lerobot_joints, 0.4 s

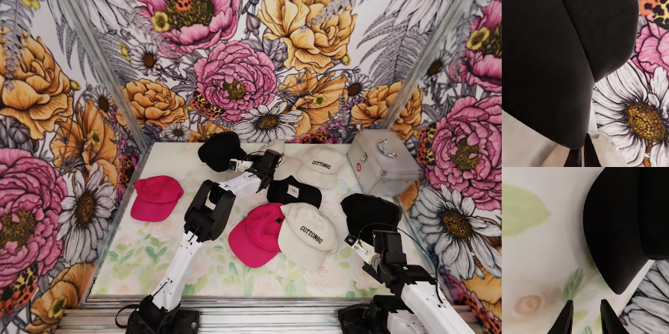R joints -3 43 13 -32 20 -53, 177 -370 36, 43 -37 -82, 58 -59 56, 27. L joints -34 146 113 -5 -49 -101, 585 57 78, 85 33 -41, 48 -18 86, 5. Camera -61 58 795, 64 -1 -76, -1 -100 0
{"right_j1.pos": -2.5, "right_j2.pos": 42.9, "right_j3.pos": 12.9, "right_j4.pos": -31.5, "right_j5.pos": 20.3, "right_j6.pos": -53.3, "right_grip.pos": 29, "left_j1.pos": -34.0, "left_j2.pos": 146.1, "left_j3.pos": 112.7, "left_j4.pos": -4.7, "left_j5.pos": -48.7, "left_j6.pos": -101.0, "left_grip.pos": 5}

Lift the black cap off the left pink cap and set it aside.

{"right_j1.pos": -2.5, "right_j2.pos": 42.9, "right_j3.pos": 12.9, "right_j4.pos": -31.5, "right_j5.pos": 20.3, "right_j6.pos": -53.3, "right_grip.pos": 30, "left_j1.pos": -33.9, "left_j2.pos": 148.1, "left_j3.pos": 109.8, "left_j4.pos": 0.9, "left_j5.pos": -48.3, "left_j6.pos": -100.3, "left_grip.pos": 0}
